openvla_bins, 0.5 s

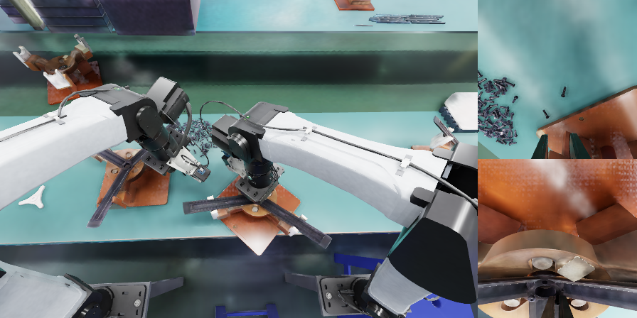R 59 89 513, 14 56 82, 67 -66 34, 5. L -160 10 533, 5 36 93, -53 80 -28, 19. Camera 586, 2 -47 -88

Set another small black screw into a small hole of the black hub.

126 130 127 125 127 128 55 128 128 128 128 128 128 53
